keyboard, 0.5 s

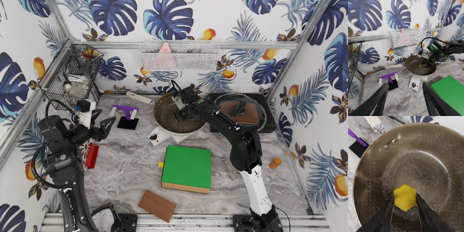R 34 755 609, -33 82 47, 84 3 55, 43. L -249 531 425, 50 17 85, 86 0 -51, 64. Camera 902, 1 78 62, 100 -1 0

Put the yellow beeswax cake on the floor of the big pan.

R> d14 f46 w23 e2 x43
